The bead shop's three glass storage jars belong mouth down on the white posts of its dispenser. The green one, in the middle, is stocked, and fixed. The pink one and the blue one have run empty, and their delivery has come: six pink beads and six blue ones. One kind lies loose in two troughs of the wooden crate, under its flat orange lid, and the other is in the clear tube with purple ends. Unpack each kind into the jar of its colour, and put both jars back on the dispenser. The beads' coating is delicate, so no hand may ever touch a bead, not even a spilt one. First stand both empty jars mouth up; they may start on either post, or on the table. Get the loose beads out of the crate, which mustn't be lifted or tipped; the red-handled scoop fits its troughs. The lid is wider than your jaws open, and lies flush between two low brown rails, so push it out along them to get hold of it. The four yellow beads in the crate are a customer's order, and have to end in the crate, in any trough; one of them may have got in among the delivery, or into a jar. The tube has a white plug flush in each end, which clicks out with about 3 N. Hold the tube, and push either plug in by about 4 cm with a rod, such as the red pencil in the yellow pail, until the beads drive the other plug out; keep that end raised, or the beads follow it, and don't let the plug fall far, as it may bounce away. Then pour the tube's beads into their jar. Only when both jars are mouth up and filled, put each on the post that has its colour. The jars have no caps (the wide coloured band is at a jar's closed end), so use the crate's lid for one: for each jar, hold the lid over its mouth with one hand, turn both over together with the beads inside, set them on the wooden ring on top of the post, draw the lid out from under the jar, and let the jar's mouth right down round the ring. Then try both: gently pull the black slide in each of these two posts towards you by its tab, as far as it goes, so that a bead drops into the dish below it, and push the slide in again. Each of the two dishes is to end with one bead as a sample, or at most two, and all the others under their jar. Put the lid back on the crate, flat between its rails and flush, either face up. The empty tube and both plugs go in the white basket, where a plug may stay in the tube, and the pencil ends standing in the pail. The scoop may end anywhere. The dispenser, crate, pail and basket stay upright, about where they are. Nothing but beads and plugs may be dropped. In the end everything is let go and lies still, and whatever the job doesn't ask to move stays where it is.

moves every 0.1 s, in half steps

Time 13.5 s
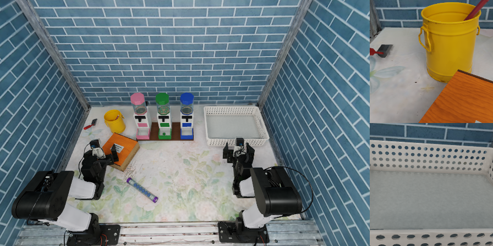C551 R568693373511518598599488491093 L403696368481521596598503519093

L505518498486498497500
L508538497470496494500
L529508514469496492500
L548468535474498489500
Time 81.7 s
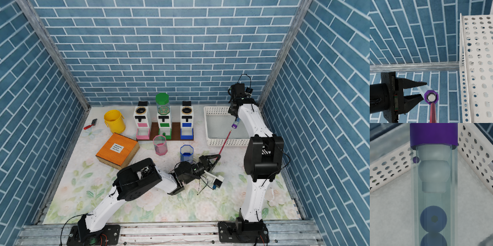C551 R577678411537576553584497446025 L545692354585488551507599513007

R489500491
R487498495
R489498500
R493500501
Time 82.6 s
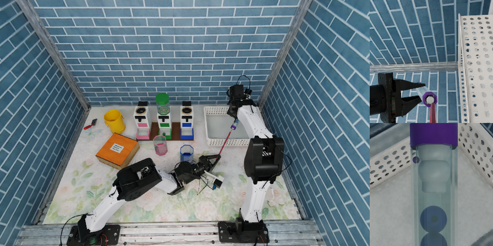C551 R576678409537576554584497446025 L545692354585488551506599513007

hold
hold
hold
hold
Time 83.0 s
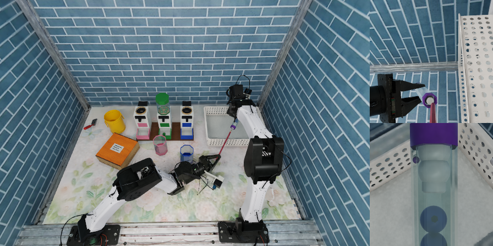C551 R576678410538575554584497446025 L545692354585488551506599513007

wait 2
R498502499
R496504500
R494508500
R494510498
R496508498
hold
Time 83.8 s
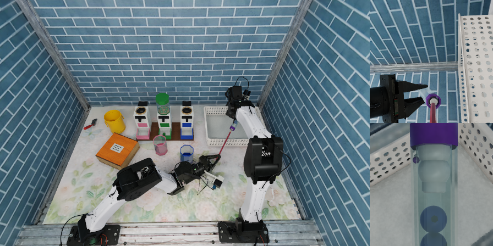C551 R575680409538576554584497446025 L545692354585488551506599513007

R499496502
R499496502
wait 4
R498500499499498502490
R497502497
R494506493495498502490
R492510493494496504490
R490514492491496505490
R487516488491494507490
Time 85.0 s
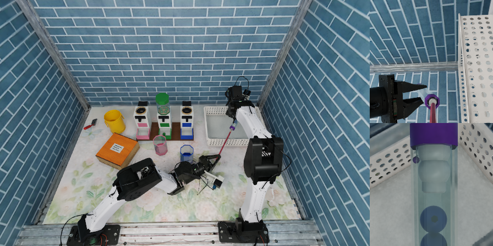C551 R575679409537575554584497446025 L545692354585488551506599513007

R486518486488494508490
R484520485488494508490
R484520485487494510490
R483522482487492510490
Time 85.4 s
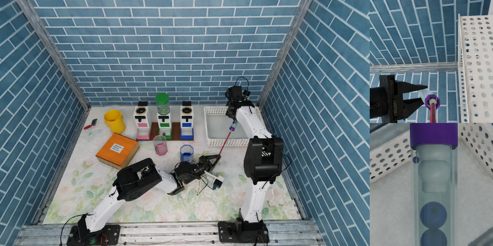C551 R574680409536577553584497446025 L545692354585488551506599513007

R482524482485492511490
R480526479483492510490
R480528475482492512490
R479526476482492512490
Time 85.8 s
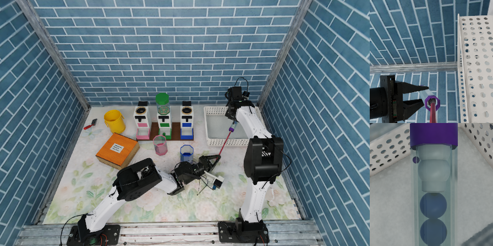C551 R573681407534579551585498448025 L545692354585488551506599513007

R480524479485492511490
R482522480485492511490
R479524476484492513490
R478526474482492512490
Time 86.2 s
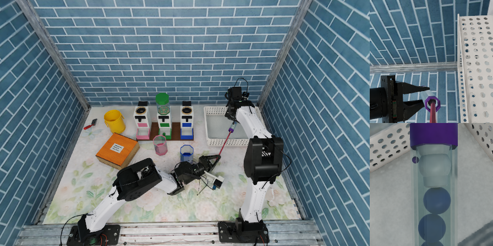C551 R573682407532580551586498449025 L545692354585489551506599513007

R479528472479492513490
R478528469479492513490
R479526472481492514490
R480524475482492512490
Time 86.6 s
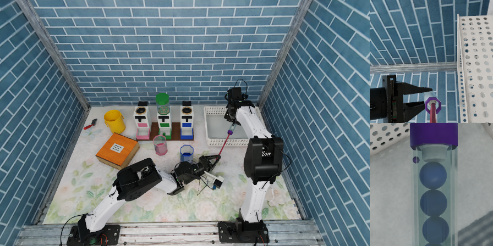C551 R571684405529583547587498450025 L545692354585489551506599513007

R482520480485494511490
R484518481487494510490
R486514486490494509490
R487514488491496507490
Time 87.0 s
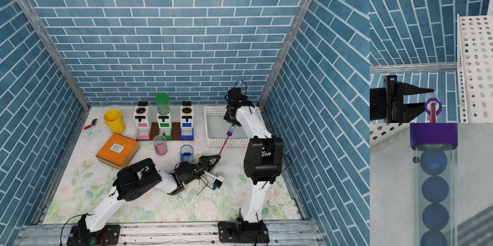C551 R570685403526585545588499452025 L545692354585489551506599513007

R490512487491496507490
R490512487491496507490
R489512489491496507490
R491510490493496506490
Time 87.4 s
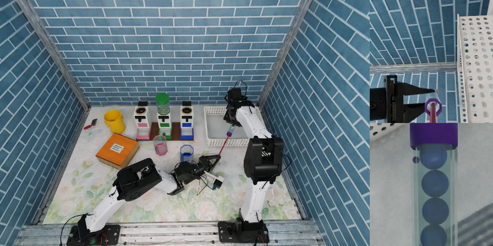C551 R569686402525586544588499452025 L545692354585489551506599513007

R494508493494498504490
R495506496
R498504499
hold
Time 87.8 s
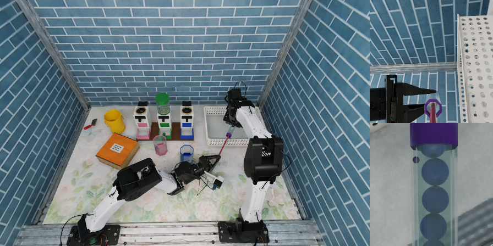C551 R568686401523588542588500453025 L545692354585489551506599513007

hold
R501504503
R501506503
R502506501
R502506501
R502506501
R502506501
R502506501
R502506501
R502504501
R502506501
R502504501
R502504501
R502504501
R502504501
R500504500
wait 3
L495494496502498496494
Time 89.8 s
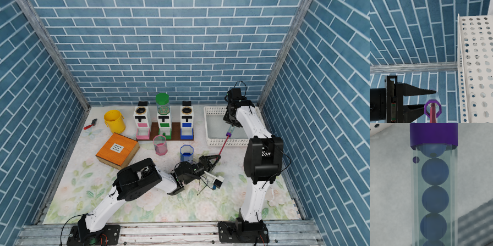C551 R568686402523588543588500453025 L545692354585488551506599513007

L489490489502498494494
L480494475502498494494
L474504457
L471508445498500499494
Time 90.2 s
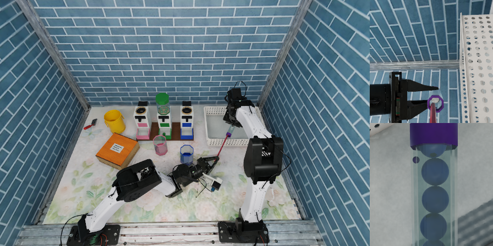C551 R568686402523588543588500453025 L542692351585487551508599513007

L471512439
L455512447493498506494
L440512456489496511494
L423500477486494514494
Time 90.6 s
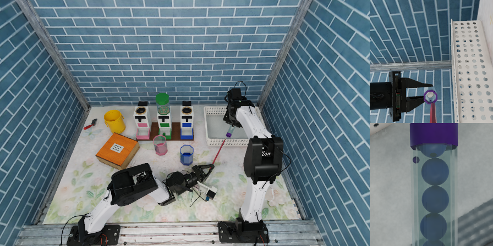C551 R568686402523588542588500453025 L536694343585491552504599510007

L415486491485492511494
L417494497483492515494
R493500497500496500490 L414508504480490518494
R488498493502492501490 L411520507478488523494
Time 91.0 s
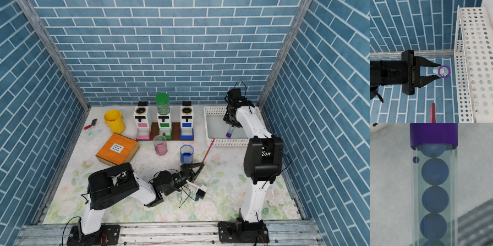C551 R568687401523588542588500453025 L524686340584494555503600506007

R480496490504490502490 L407528505475488524494
R469488476504486502490 L406528503474486526494
R455472467508480501490 L407530501474486526494
R448458459510478502490 L405536500473486528494
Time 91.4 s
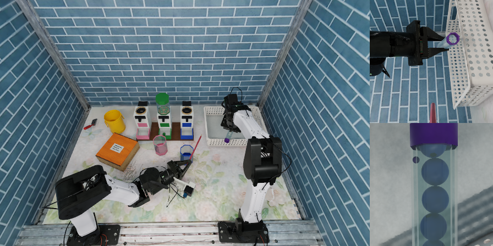C551 R566693397522589539590497456025 L509681341580503560498600499007

R459450473512482503490 L433546501477490525494
R460452475512482503490 L433548501475490524494
R459464468509480504490 L427546498475488524494
R449472451507478505490 L409536495473486524494
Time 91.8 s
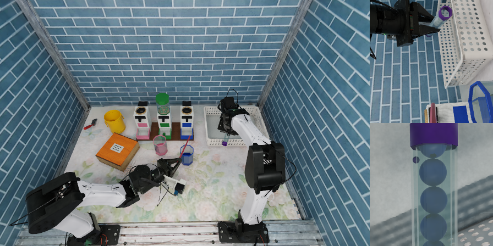C551 R559690390520589542593497464025 L497677342575511565494599491007

R455468462507480505490 L429532495479488520494
R454464464509480506490 L430538497476488521494
R454466464509480506490 L425552498472486525494
R449472451507476505490 L410548498470482527494
